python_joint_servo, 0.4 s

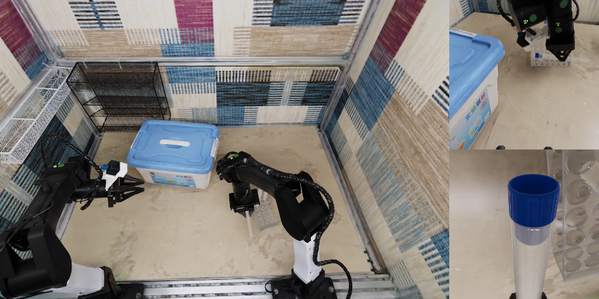R joints 35 110 82 -78 2 33, 239 -143 74, -22 -19 -96, 7 -98 18, 13. L joints 14 82 64 -73 72 92, 268 206 236, 21 -93 -31, -97 -23 1, 25. Camera -122 -53 886, 63 -2 -77, -3 -100 0
right.servo_j([0.605, 1.925, 1.433, -1.358, 0.032, 0.568])
right.gripper.move(0.013)
left.servo_j([0.251, 1.437, 1.121, -1.272, 1.257, 1.608])
left.gripper.move(0.025)

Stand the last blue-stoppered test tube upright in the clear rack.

right.servo_j([0.642, 1.789, 1.371, -1.301, 0.102, 0.659])
right.gripper.move(0.000)
